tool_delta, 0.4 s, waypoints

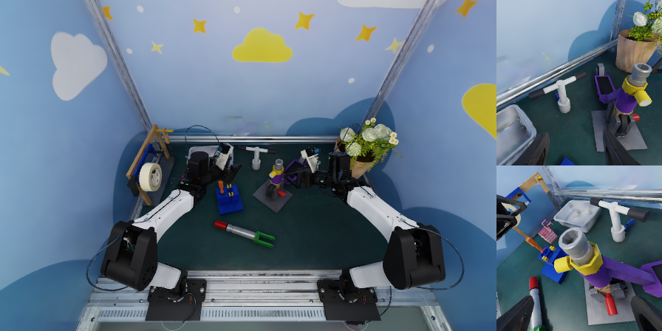R 183 645 510, -76 42 51, 65 41 64, 91. L -53 617 545, 64 27 72, 75 0 -66, 54. Camera 870, 0 76 65, 100 0 0

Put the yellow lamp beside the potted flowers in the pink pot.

R506486510485494460501 L498504501496499502501
